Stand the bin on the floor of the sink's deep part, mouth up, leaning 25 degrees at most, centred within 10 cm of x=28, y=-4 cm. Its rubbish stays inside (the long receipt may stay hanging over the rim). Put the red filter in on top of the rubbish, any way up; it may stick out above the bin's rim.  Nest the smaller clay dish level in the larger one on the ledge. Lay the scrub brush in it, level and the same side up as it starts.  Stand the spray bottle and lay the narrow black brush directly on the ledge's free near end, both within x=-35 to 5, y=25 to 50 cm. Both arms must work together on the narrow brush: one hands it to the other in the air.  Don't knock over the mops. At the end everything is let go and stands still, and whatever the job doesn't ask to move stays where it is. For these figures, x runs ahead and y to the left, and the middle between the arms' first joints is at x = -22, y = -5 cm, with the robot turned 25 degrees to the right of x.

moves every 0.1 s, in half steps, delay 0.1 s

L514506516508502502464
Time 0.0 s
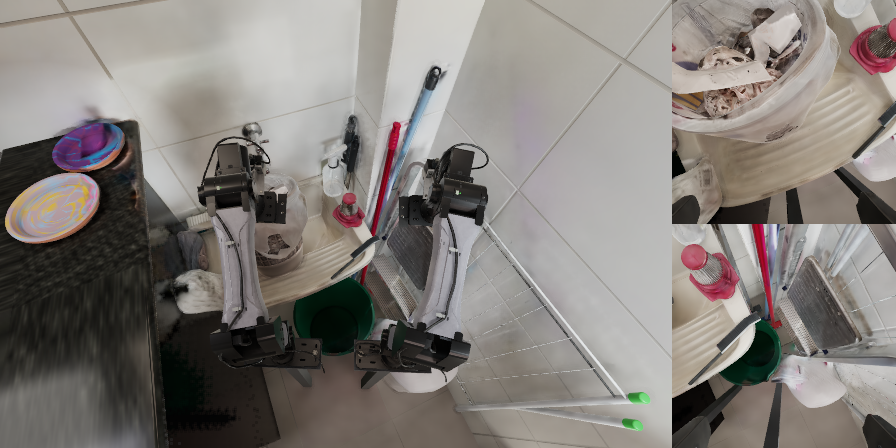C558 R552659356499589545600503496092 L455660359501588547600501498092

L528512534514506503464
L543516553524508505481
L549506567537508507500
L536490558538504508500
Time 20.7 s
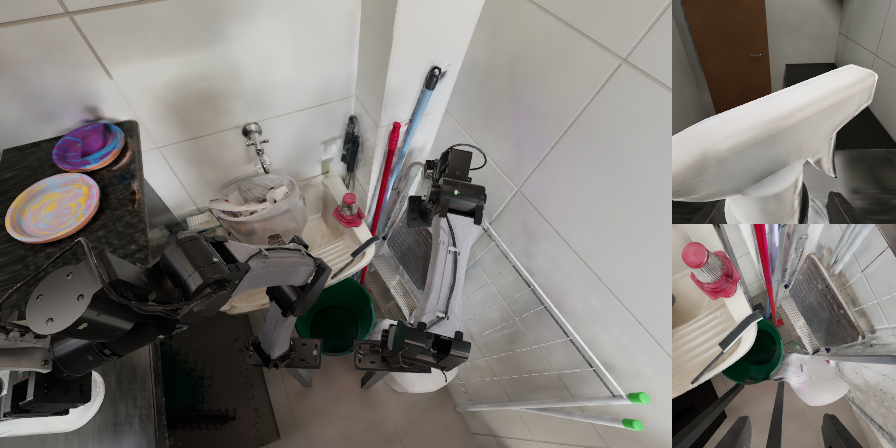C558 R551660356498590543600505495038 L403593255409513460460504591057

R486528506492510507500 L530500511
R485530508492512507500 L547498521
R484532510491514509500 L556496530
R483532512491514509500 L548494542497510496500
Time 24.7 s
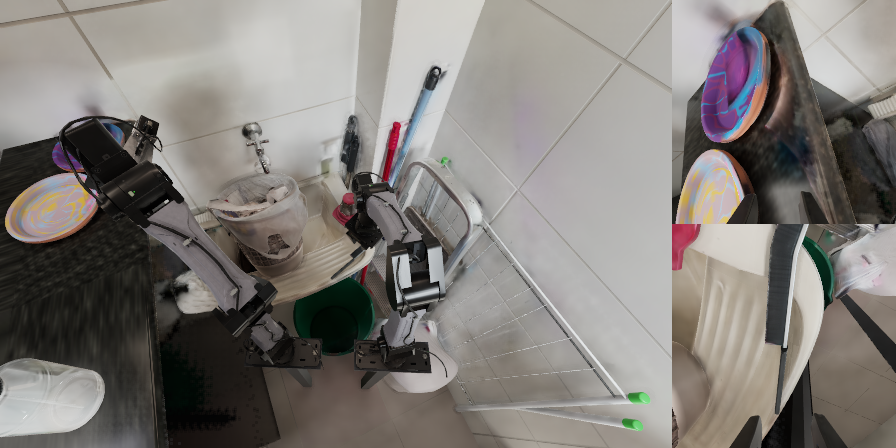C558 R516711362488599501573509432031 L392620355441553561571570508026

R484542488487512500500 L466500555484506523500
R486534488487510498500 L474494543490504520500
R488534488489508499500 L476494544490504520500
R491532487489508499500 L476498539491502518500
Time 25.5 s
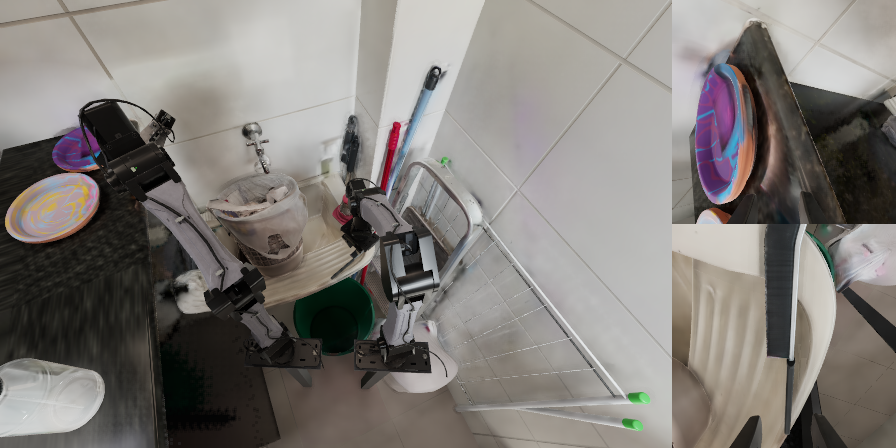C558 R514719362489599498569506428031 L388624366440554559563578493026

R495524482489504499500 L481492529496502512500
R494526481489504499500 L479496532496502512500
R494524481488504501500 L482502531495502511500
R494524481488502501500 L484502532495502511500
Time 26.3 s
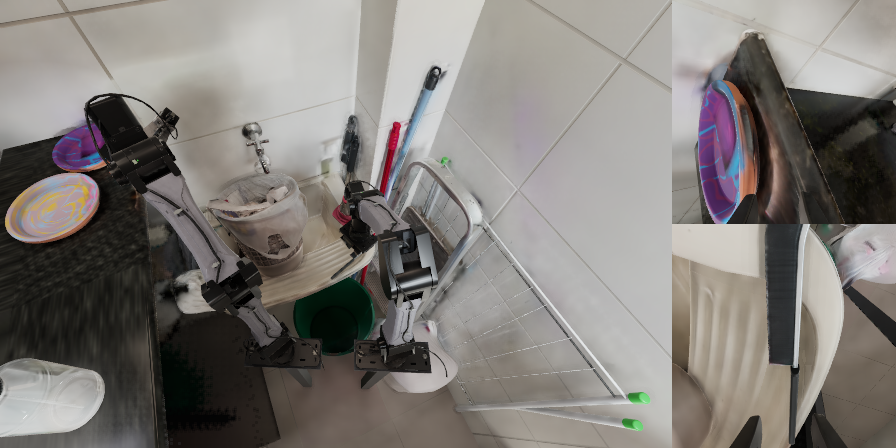C558 R513721363489599498567506426031 L386624371439554558559580489026

R497514479489502499500 L489494513501500507500
R497514479489502499500 L489496513499500506500
R498512481491500500500 L489498513
R500506487493500501500 L493500510
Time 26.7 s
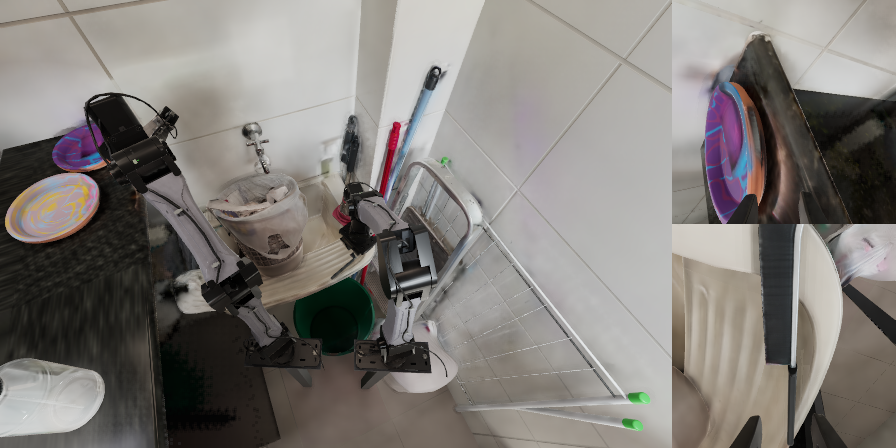C558 R512723362489599496567505426031 L386623371437552558557581489026

R500502491 L495500506
R502500492 L497496501
R502500492 L501492498
R502498492 L501494498
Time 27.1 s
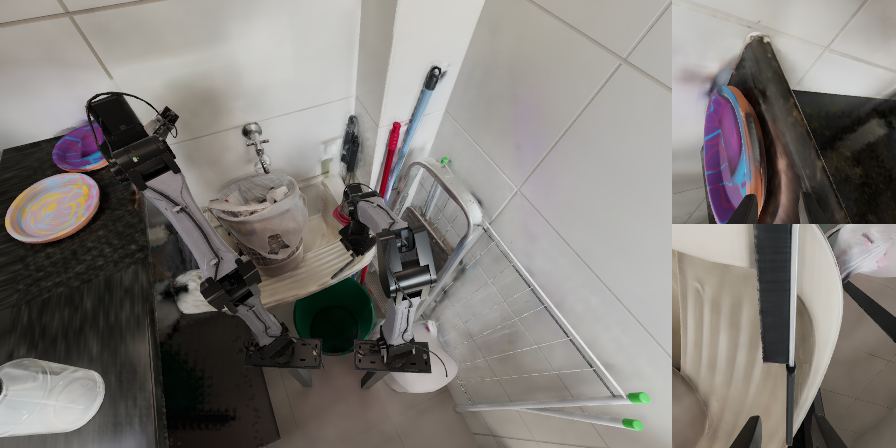C558 R512723361488599495567504426031 L385624372437552557557582488026

R503498495 L501496498
R502498496
hold
hold
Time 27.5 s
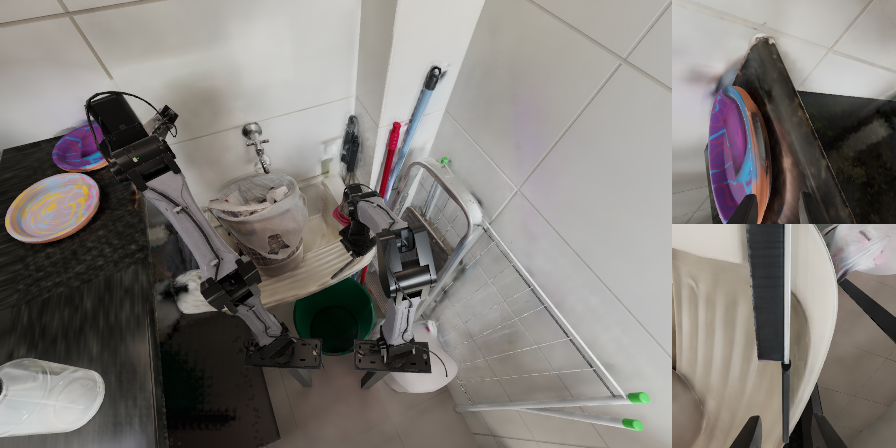C558 R512723360489599494567503426031 L385623372437551558556582489026

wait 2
R499514502 L490506502
R496530500 L479510505
R496542500 L468516511
R493548505 L461518516
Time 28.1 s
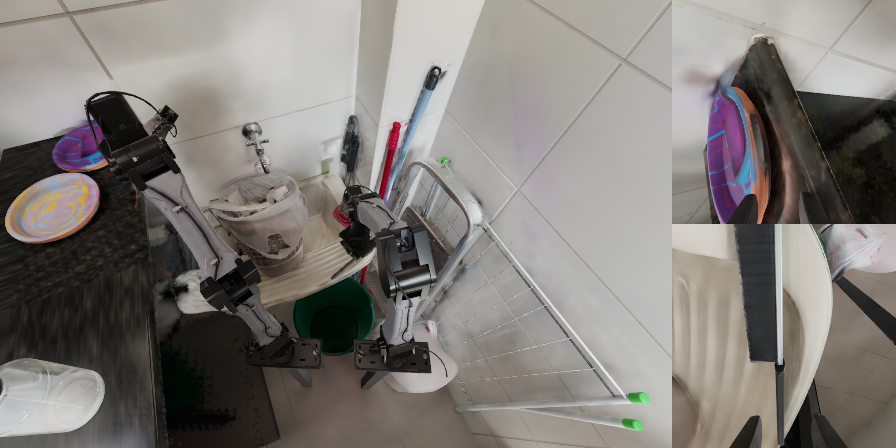C558 R513725358489599491567501426031 L384624373437552558556582488026

R489542513506502501500 L456514512
R488536516510502503500 L457514510
R488530519510502503500 L465514507
R491528518510500503500 L472516506
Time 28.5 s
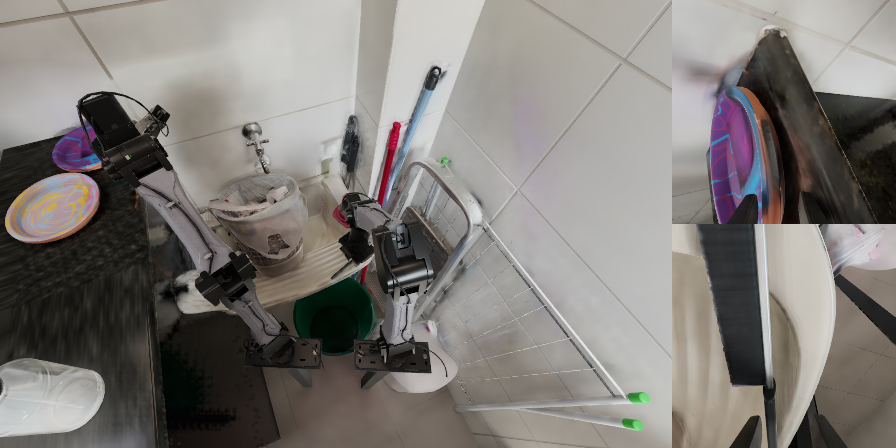C558 R512731357490599490567499426031 L378625375435550557555583490025

R491524518508500502500 L478516505
R490522515508500502500 L483516503498502495500
R491514513508500502500 L488516501498502495500
R493510514508500502500 L496518496496502494500
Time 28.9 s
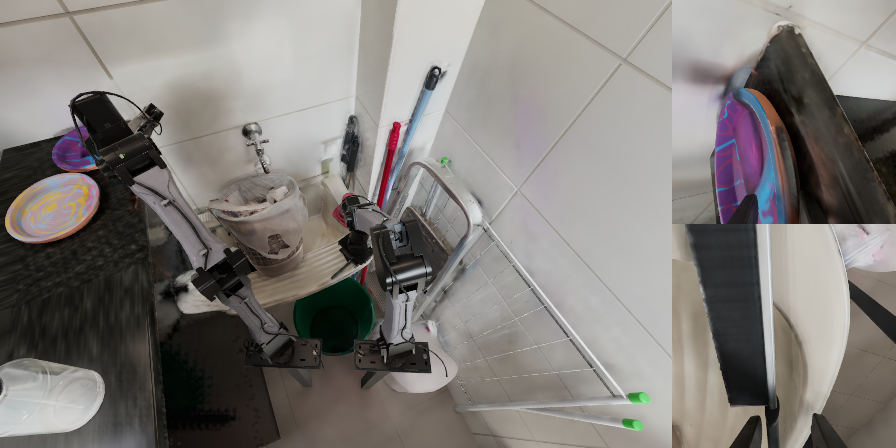C558 R512735357490599491567500426031 L374625376435549558554584490025

R495506515506502501500 L496518496496502494500
R496504513506500501500 L496516496496502494500
R494504513506500501500 L496518496496502494487
R494504513506500501500 L496516496496502494487
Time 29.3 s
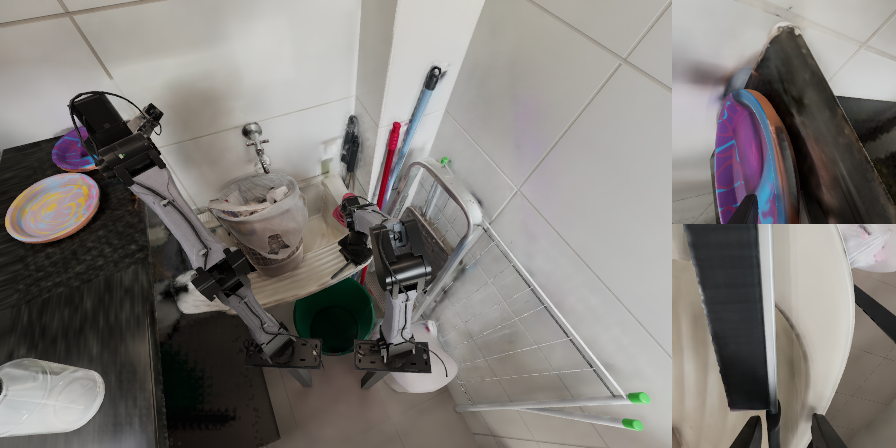C558 R512735358489599491567501426031 L374625376436550558555583490019

R495504511 L496512496497500496493
R498504508 L497508496
R501502503 L497508496
L497508496
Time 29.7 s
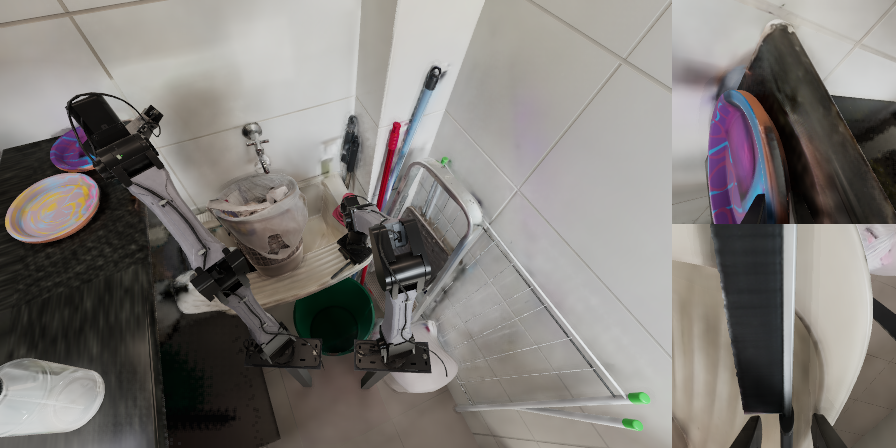C558 R511735359489599494567503426031 L374626376437550559555583489014

R500500500500500500469 L497508496499498497495
R500500500500500500469 L497508496499498497495
R500500500500500500489 L499508497499498497495
R500500500500500500495 L501508498499498497504
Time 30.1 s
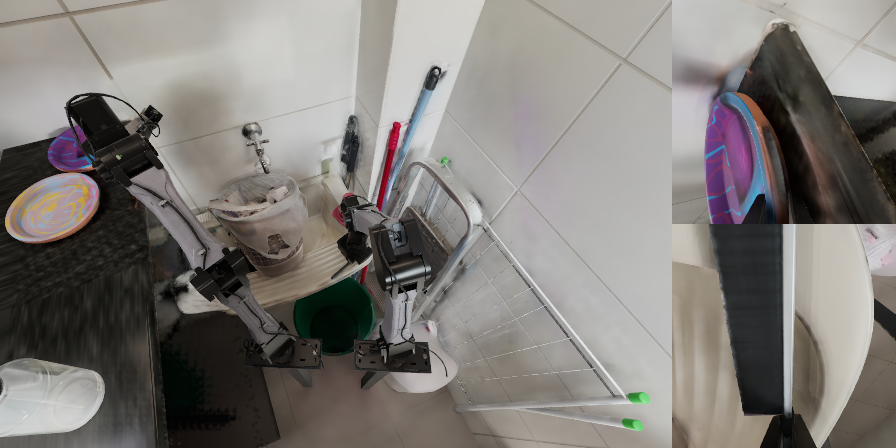C558 R511735359489599494567503426006 L374626376437550559555583489013

R501500498500500500495 L501508498
R501500498500500500495 L501508498
L503508499497500496490
L501508498
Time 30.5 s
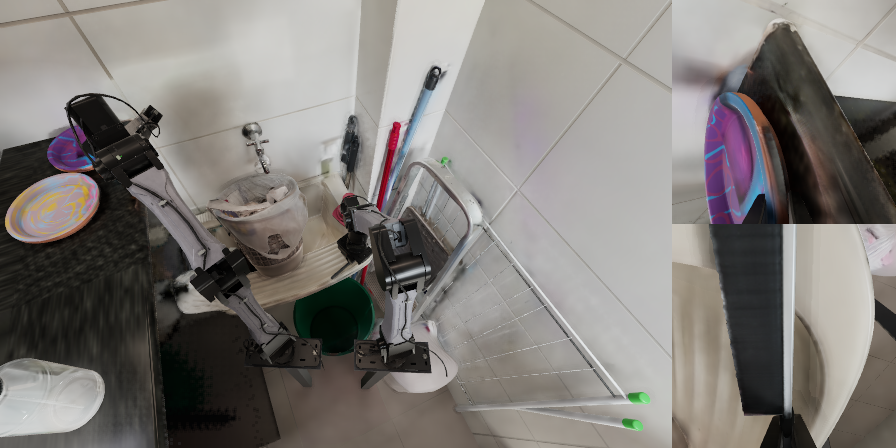C558 R511736359489599494567503426006 L374626376437550559555583489013

L501508498
L501508498
L501508498
R501488498 L503498499500500500490
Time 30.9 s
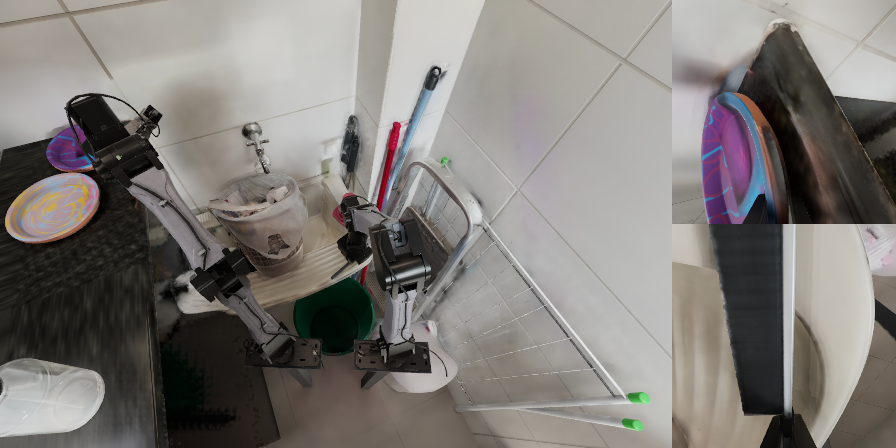C558 R511736359489599494567503426006 L374626376437550559555583489012

R501476498 L504488497503500504490
R501458498 L504472497507500508490
R501442498 L504460496510500512490
R501422498 L505442494514500516490
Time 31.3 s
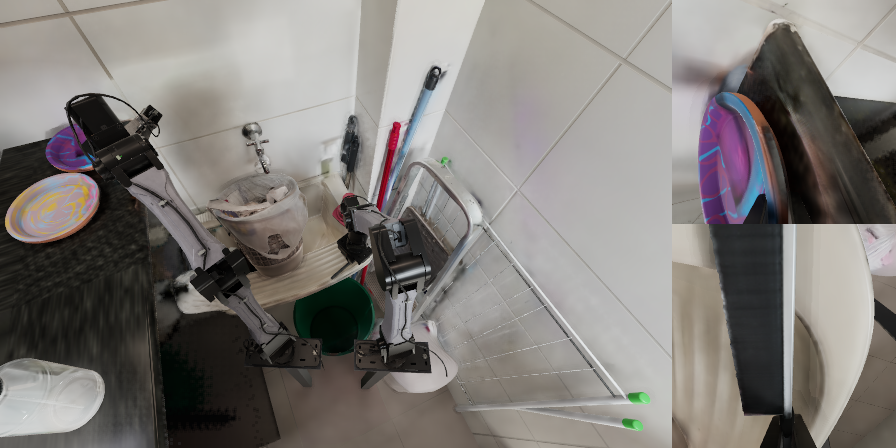C558 R511735358489599492567501426006 L374626376437550559555583489012

R500406504 L507426495519500521490
R497416510 L507428495519500521490
R499436506 L507428495519500521490
R500456500 L507428495519500521490
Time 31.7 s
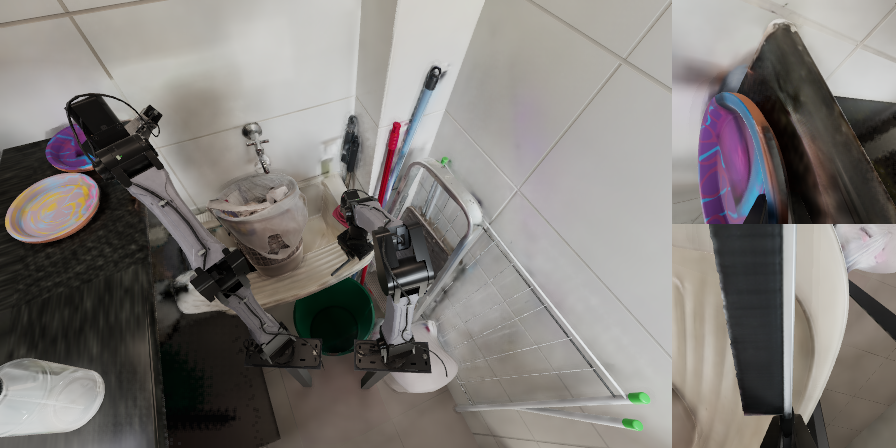C558 R511728359489599493567502426006 L374626376437550559555583490012

R500464500 L505428494519500521490
R499464506 L507428495519500521490
R498468508 L507428495517500520490
R498476508 L505430494517500520490
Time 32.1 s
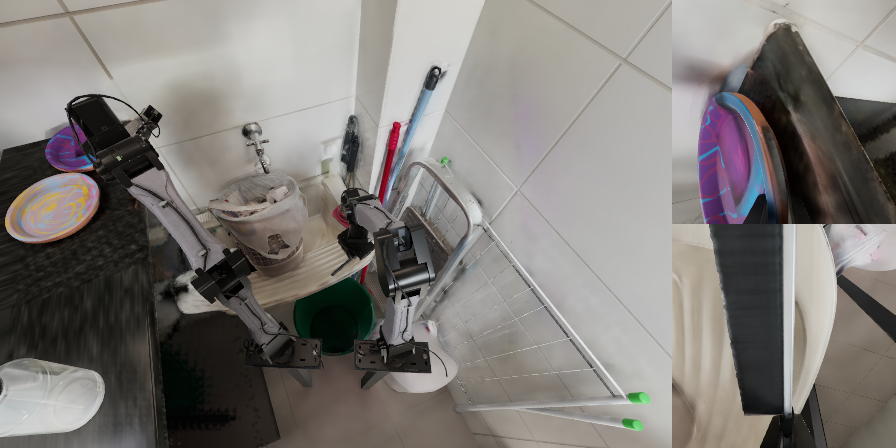C558 R511725358489599492567501426006 L374625376436549559555583490012

R498490504 L504432496517500520490
L504432496517500520490
L500440500516500517490
L495456506512500512490
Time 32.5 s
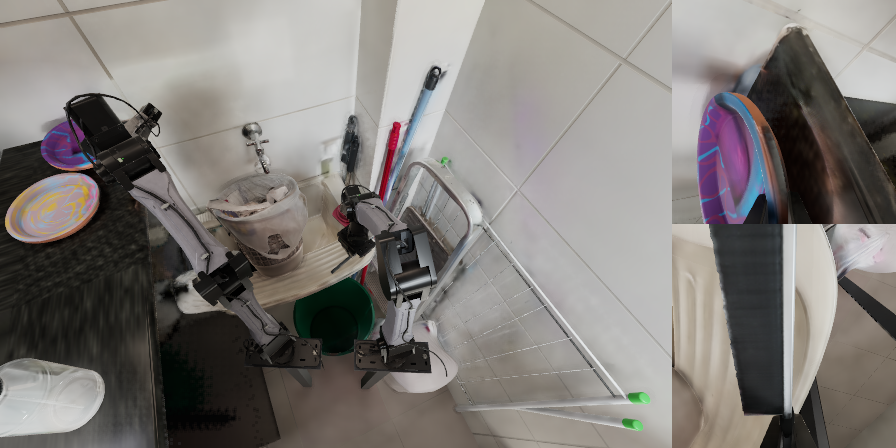C558 R511723359489599493567503426006 L375621374435545561552585493012

L490478511507500508490
L490490511504500504490
L489506513
L490514511
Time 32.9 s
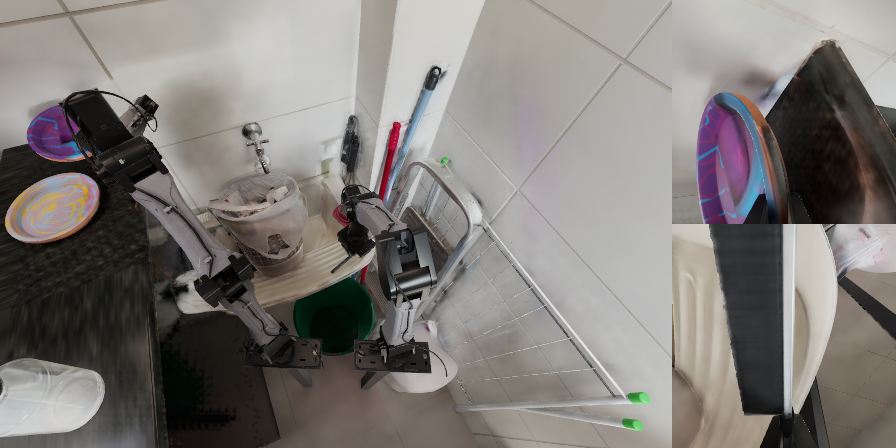C558 R511723359489599494567503426006 L375614375432538563547588498012

L491518509
L494520508
L494520508
L494520508
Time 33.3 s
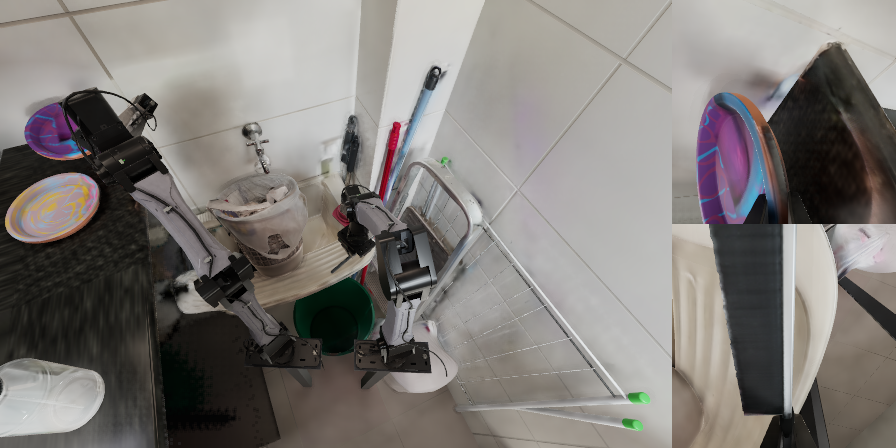C558 R511723359489599494567503426006 L375614375432537563547588498012

L495516506
L496514504
L499508502
hold
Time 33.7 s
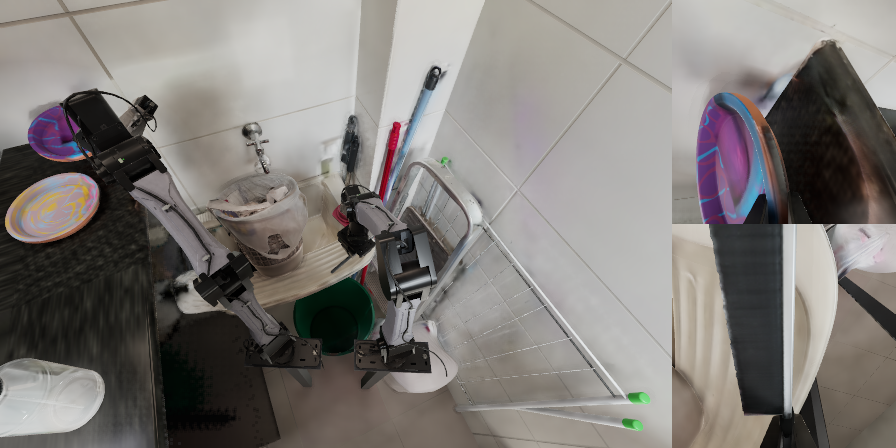C558 R511723359489599494567503426006 L374616376433539563548588497012

hold
hold
R499480502 L504492484496502503490
R496458503502498501495 L507484468495504506490
R482436509505494507495 L510478449494506508490
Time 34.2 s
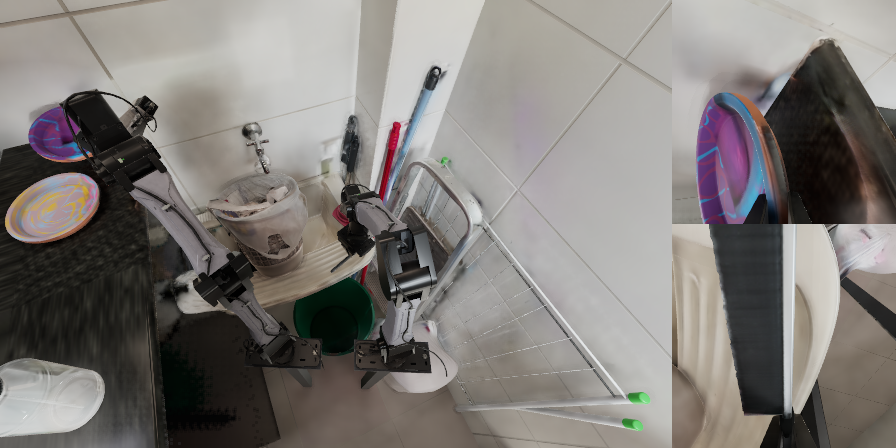C558 R511721361488599496567505426006 L373617375432539562548588497012

R474426507506488510495 L518474433494508508490
R476434499504488509495 L528470438495510506490
R469432500507482513495 L542458434499512506490
R462428504510478516495 L550452431501512507490
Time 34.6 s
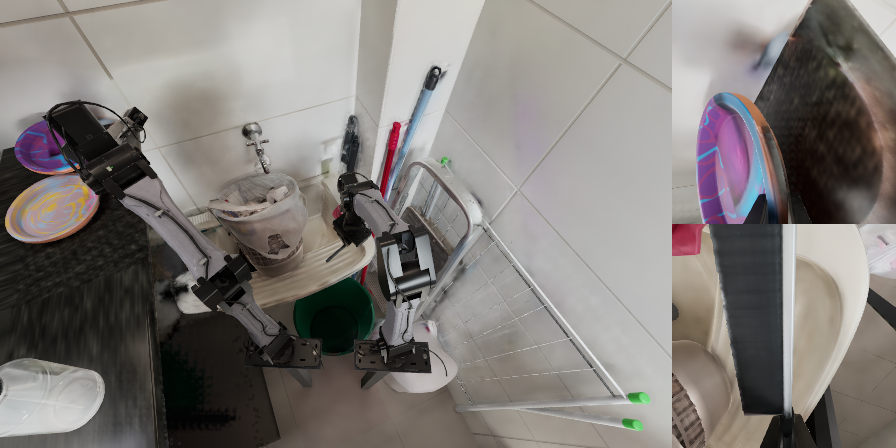C558 R507713365485599500569510428006 L370618368431542560548588494012

R458424508513476518495 L552456427500512504490
R453418514519474521495 L552464423499510502490
R451420514519474521495 L551476425499510497490
R454424511519474521495 L549484433500512496490
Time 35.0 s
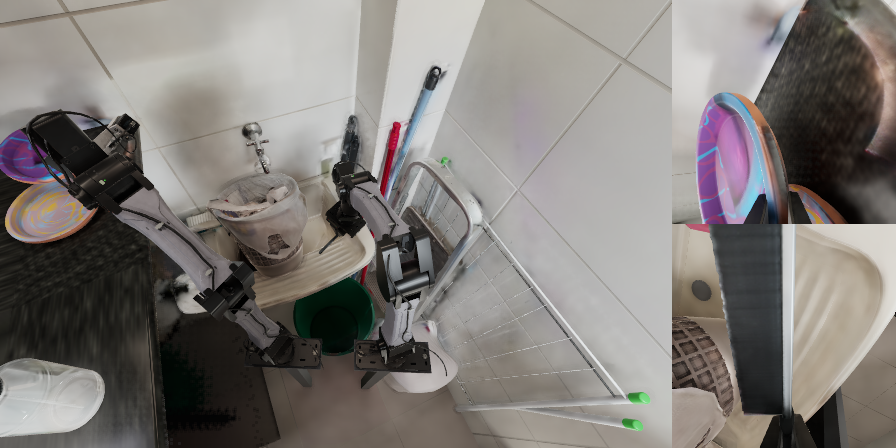C558 R500704369477597505573521435006 L371614358431540560547588495012

R453420514521474521495 L552490436499510493490
R451420518522472520495 L552494441499510493490
R454426517520474519495 L551496452499512493490
R450428520522472520495 L551498456499510493490
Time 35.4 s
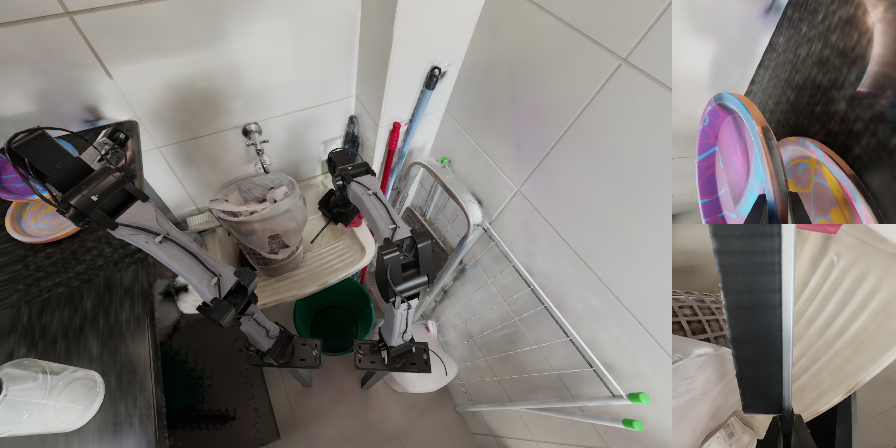C558 R492693374467593513577535446006 L371614348431543559550587495012

R448436519520472519495 L551498461499510493490
R451446518518474518495 L550498467500512496490
R446448522518472518495 L549502469499510493490
R445450526520472519495 L548504470497510492490
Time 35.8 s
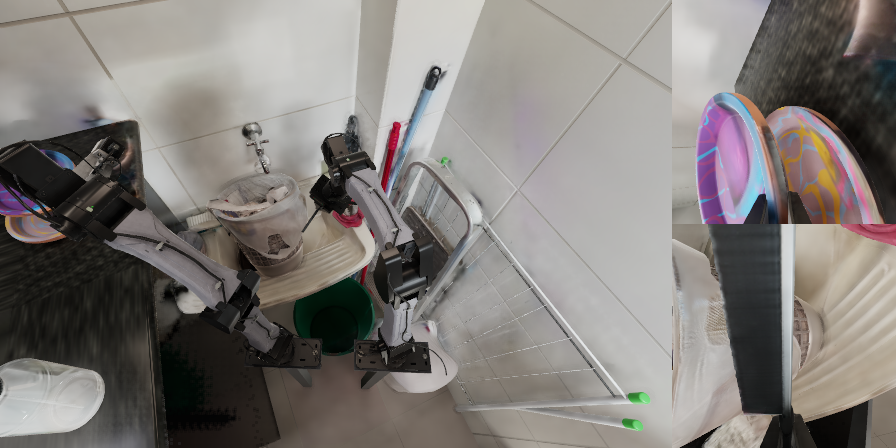C558 R485681378457588520578547459006 L372616341432545558553585495012

R449456526519474516495 L547502477497510492490
R446450527522472518495 L547504481498510490490
R442444531526472520495 L547504486498510490490
R446448531525474517495 L547500490500510491490
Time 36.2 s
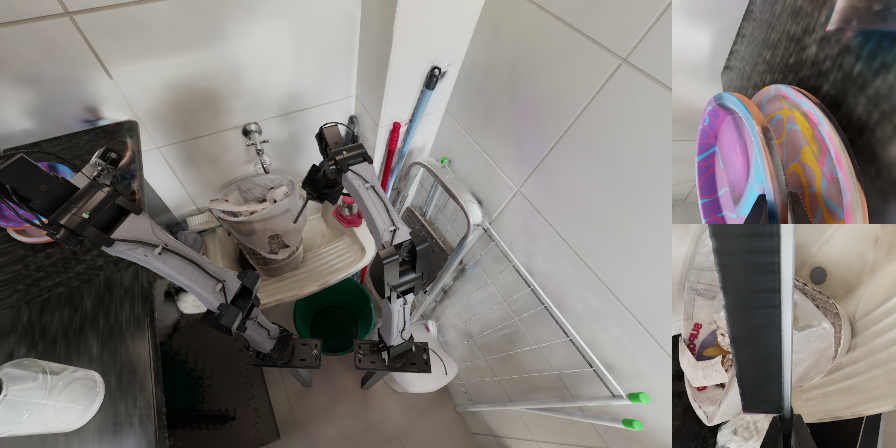C558 R478674382448582523577557471006 L373619338434550557557582494012

R446450531525474517495 L546498494499512493490
R451454531525476517495 L542496496499512493490
R454458531523478516495 L538494499498510495490
R459462529521480515495 L533498501499510493490
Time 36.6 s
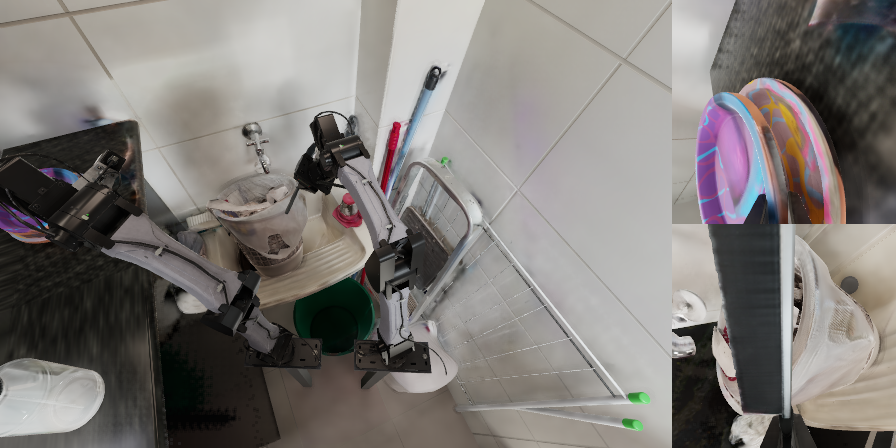C558 R471666385440576525575564483006 L375620336436552556559580493012

R466472523519484512495 L527508504497510492490
R469474522517486511495 L524514505498510490490
R471478522517486511495 L524514505498510490490
R471476523519486512495 L524510505500510491490
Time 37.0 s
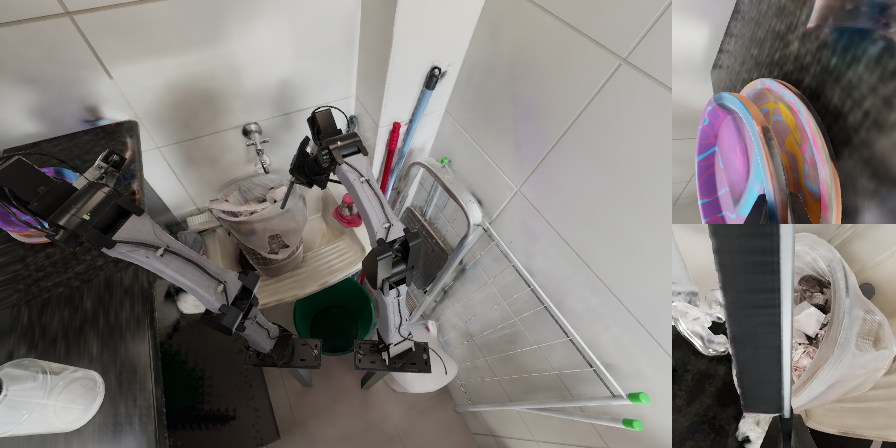C558 R468663387436573526573567490006 L376619336436553556560580492012

R474478521518486509495 L524510505500510491490
R473476522518488509495 L522510504500510491490
R473474522518488509495 L522508504499510493490
R474476521518488509495 L522508504499510493490
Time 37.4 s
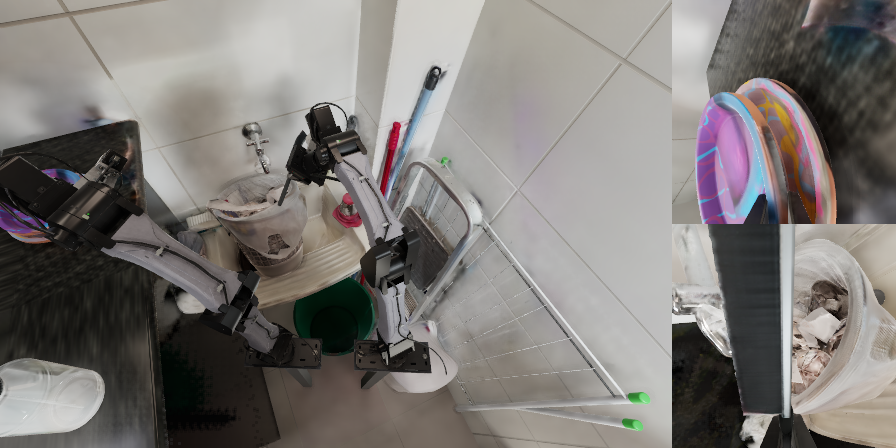C558 R466660388434570526572569494006 L376620336437554556561579492012

R477482520516488508495 L524504505499510493490
R480488517514490507495 L524504505499508493490
R483490516513490506495 L521502504500508496490
R485492517513492506495 L516506504500506496490
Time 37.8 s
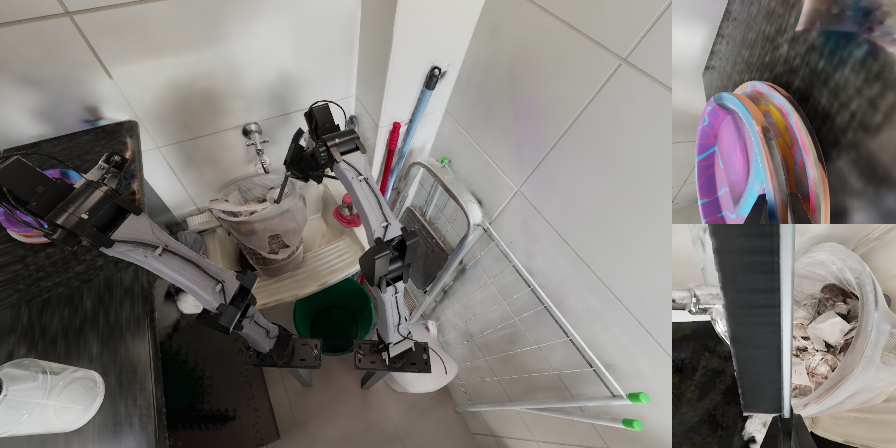C558 R465659389433569527571570497006 L377621336439555557562578491012

R485492517513492506495 L511504501
R485492517511492505495 L507500499
R488494514509494504495 L503500499
R492498512507496504495 L501498498
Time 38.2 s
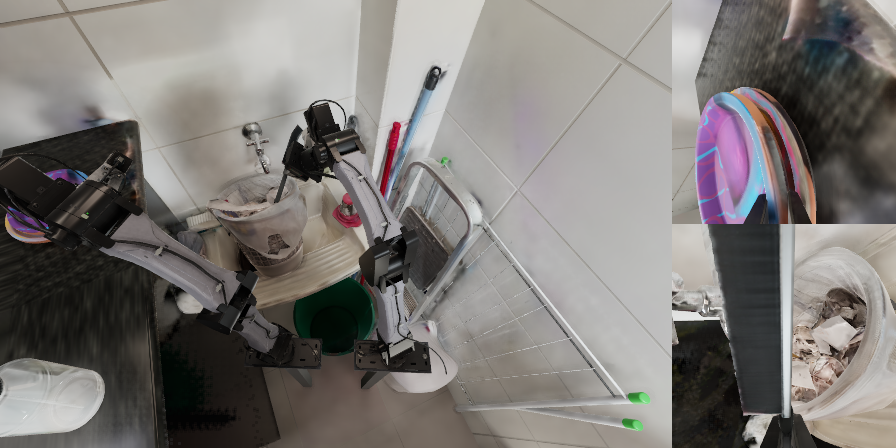C558 R464658390431567527570571500006 L378621337442557559563577489012

R496494504505498503495
R499496502
hold
R504502497
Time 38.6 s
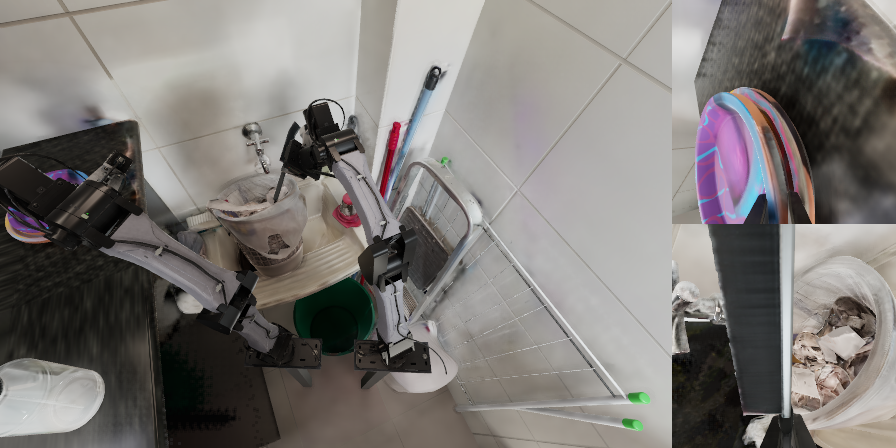C558 R463657391430565528569573504006 L379621337442557559563576489012

R504504496
R504504496
R504502496
R504496497
R504492497
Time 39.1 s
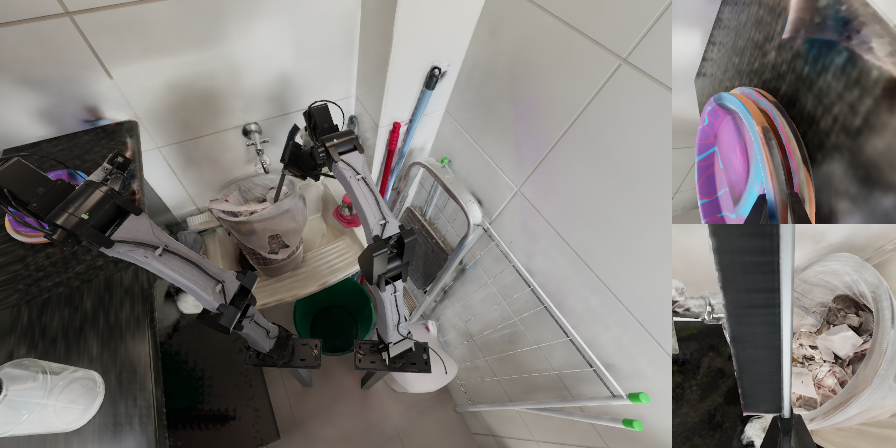C558 R463659391430566527569572503006 L378621337442557558563576489012

R504492497
R502492496 L502498501500500500514
R502492496 L502498501
R504494497
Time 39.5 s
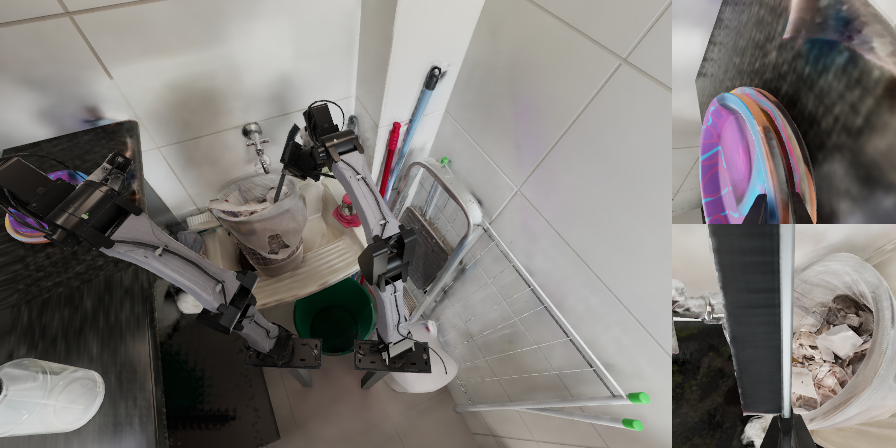C558 R463659391430566527569572503006 L378620337441555559561578489024

R502494496 L503508499498498495491
R504494497 L503512499498498495490
R502494496 L503512499498498495494
R504494497 L503512499498498495500
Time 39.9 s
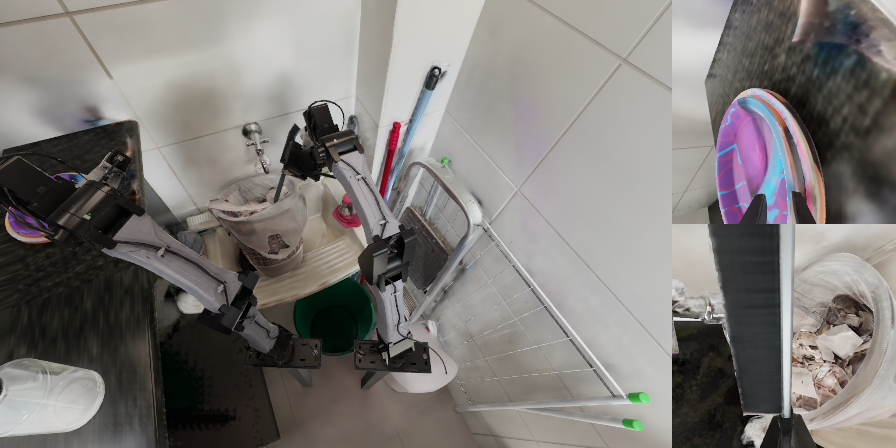C558 R463659391430566527569572503006 L378619337440554559561579490015

R504494497 L501512498498498495500
R501494498 L501512498498498495500
R501496498 L501512498498498495505
L501512498498498495505
L501512498498498495500
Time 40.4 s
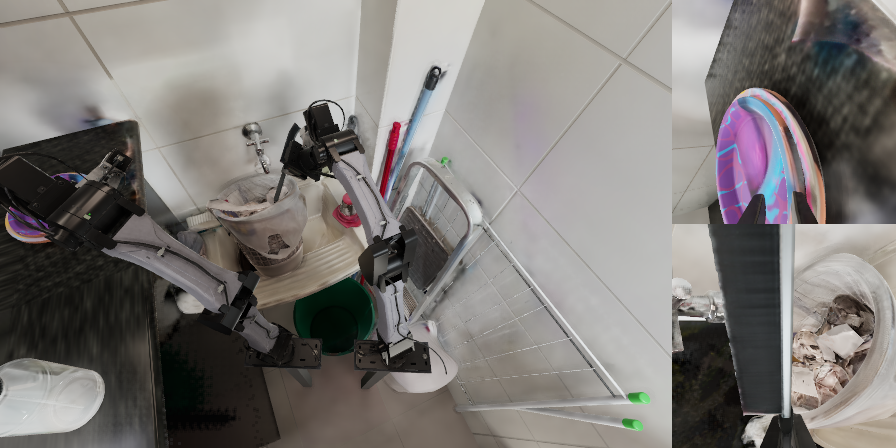C558 R463658391430566528569572503006 L378619337440554559561579490018

L501510498
L502508496
L501506498
L518496500
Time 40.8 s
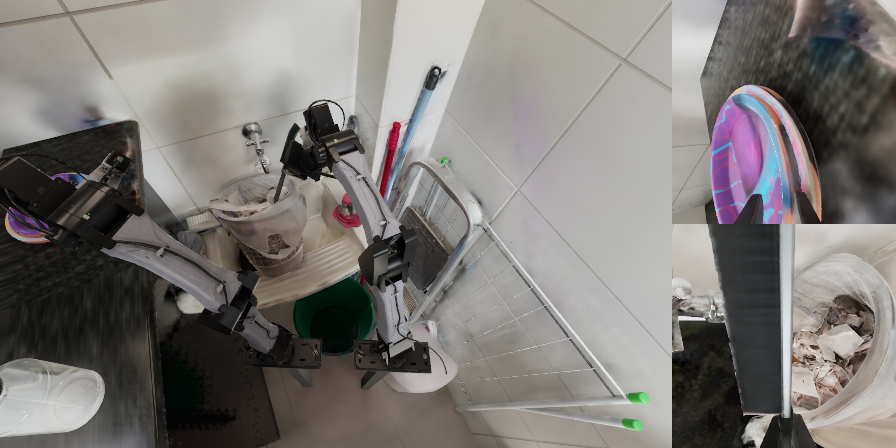C558 R463658391430566528569572503006 L378621336440555558562578490019

L534486499501500503500
L554480495503500504500
L572476495504502506500
L582476505509502504500
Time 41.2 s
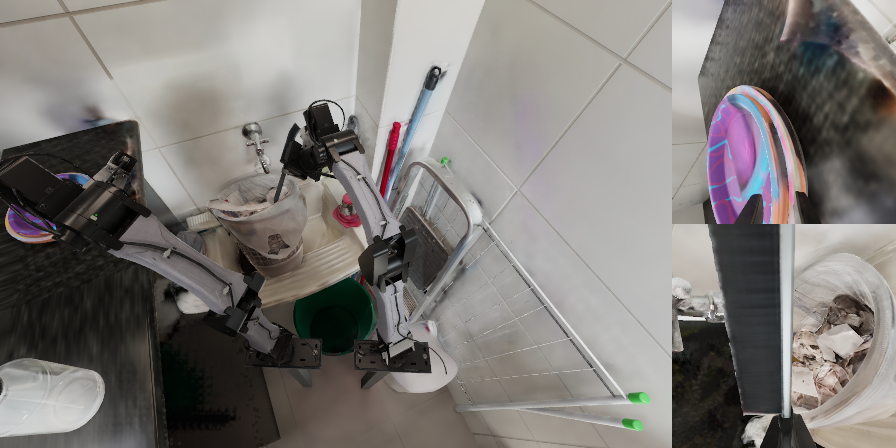C558 R463658391430566528569572503006 L383620335440556558562578490019

L583480517513502502500
L561484521513500500500
L551492528517502502500
L547502532520502501500
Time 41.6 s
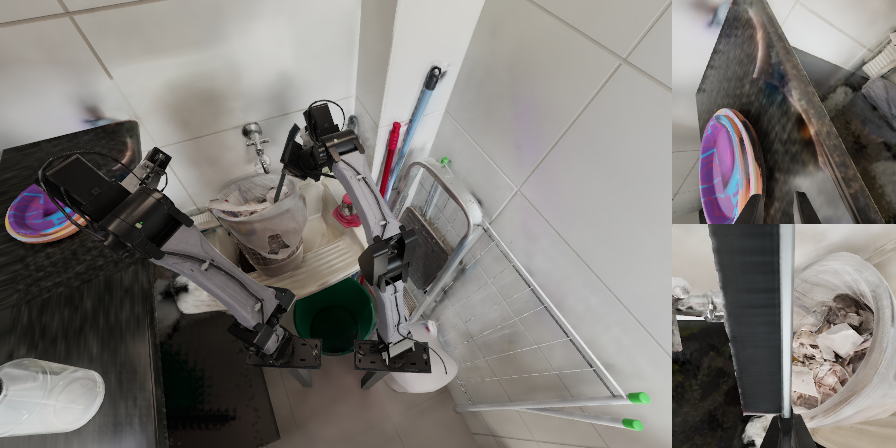C558 R463658391430566528569572503006 L398618337443554562563577491019

L546504534520502501500
L547496537524504505536
L544498537525506508536
L538504537523506507519
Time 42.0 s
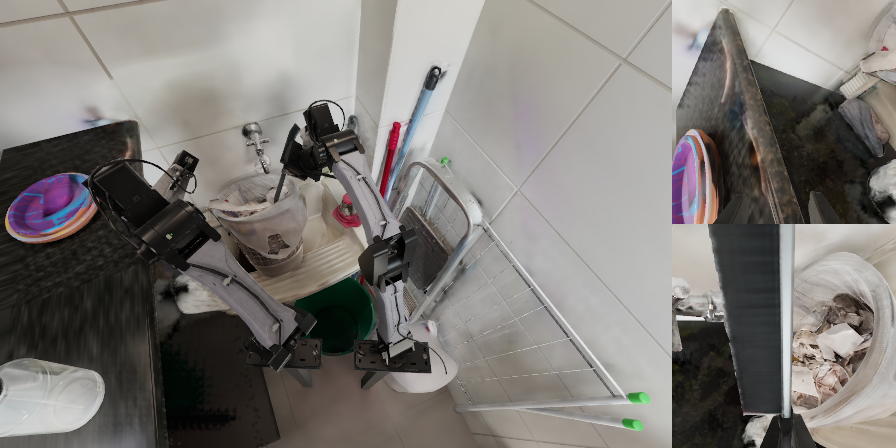C558 R463658391430566528569572503006 L410624341448553567567574493046

L537504538525506508500
L539506544527508509500
L535508542527508509500
L536504540529508510500
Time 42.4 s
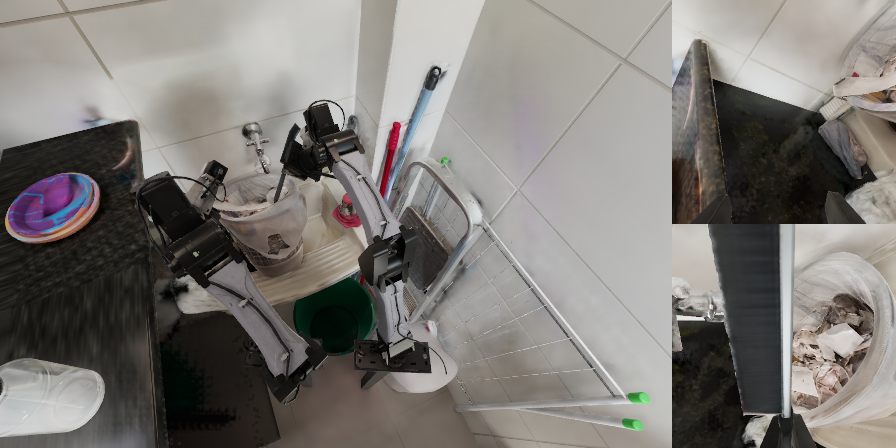C558 R463658391430566528569572503006 L421632346454550574568573493056

L537504543530508511500
L535502542531508509500
L536502540532508507500
L537500543535508506500
